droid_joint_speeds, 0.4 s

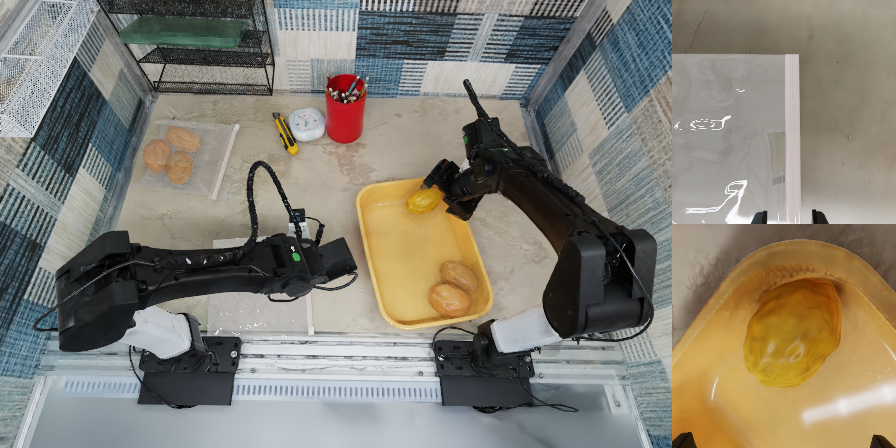R joints 8 88 64 -46 -12 47, 334 -221 117, 29 25 -92, -54 -75 -38, 79. L joints -67 85 52 -45 -29 -70, 182 80 84, 50 3 -87, 9 -100 2, 17. Camera -108 20 832, 46 -1 -89, 1 -100 2

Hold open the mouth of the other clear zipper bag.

[0.00, 0.00, 0.00, 0.00, 0.00, 0.00, 0.16, 0.00, 0.00, 0.00, -0.01, 0.01, -0.01, 0.82]
